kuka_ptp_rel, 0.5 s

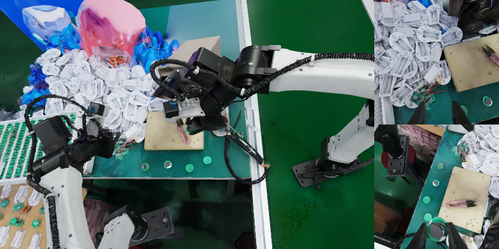R joints 57 89 85 -51 -18 -28, 173 53 222, 3 61 -79, 100 0 3, 27. L joints 13 56 46 -45 29 38, 264 288 170, 60 -36 -71, -54 -84 -4, 33. Camera -105 58 755, 48 1 -88, -27 -95 -15

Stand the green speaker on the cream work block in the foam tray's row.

R: PTP_REL {A1 0.56, A2 -0.14, A3 1.83, A4 -1.86, A5 -0.06, A6 0.47}
R: GRIP(22.2)
L: PTP_REL {A1 -6.24, A2 -9.72, A3 -10.65, A4 10.07, A5 21.08, A6 37.07}
L: GRIP(40.4)
